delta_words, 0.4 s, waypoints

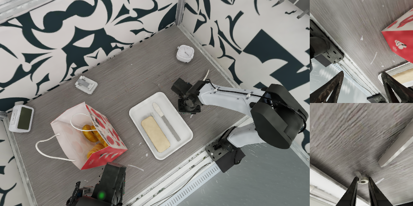R 152 732 202, 1 100 -2, 100 -1 -2, 24. L -144 609 -131, -4 100 -1, 1 1 100, 83. Camera 747, -1 95 32, 100 1 0

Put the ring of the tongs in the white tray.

R left 5 up 30 tipright 1 close 7 L right 1 tipaway 0 open 1
